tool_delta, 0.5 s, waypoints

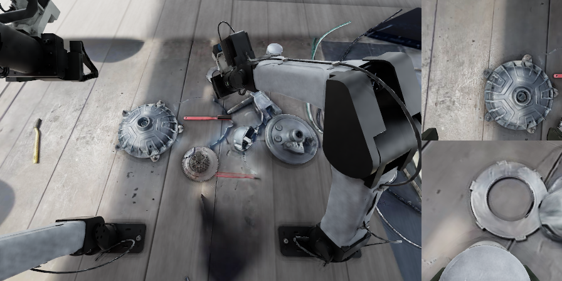R 34 506 429, -27 80 53, 89 0 45, 57. L -291 281 276, 3 89 46, 100 -2 -3, 92. Camera 548, -1 92 39, 100 1 0

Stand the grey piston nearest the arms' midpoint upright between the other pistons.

R534501455500501500460 L512510508500501500500
